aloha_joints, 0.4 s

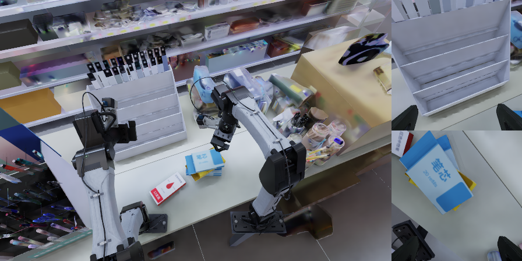R joints 24 96 95 -87 -6 -43, 269 -94 194, -1 10 -99, 92 -39 -5, 92. L joints 18 51 66 -49 15 11, 273 273 309, 84 1 -55, 0 -100 -1, 92. Camera -154 2 886, 56 1 -83, -1 -100 -2
[0.312, 0.896, 1.146, -0.850, 0.256, 0.184, 1.00, 0.421, 1.673, 1.656, -1.521, -0.098, -0.747, 1.00]

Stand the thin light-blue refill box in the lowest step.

[0.312, 0.896, 1.146, -0.850, 0.256, 0.184, 1.00, 0.580, 1.826, 1.699, -1.513, -0.085, -0.956, 1.00]
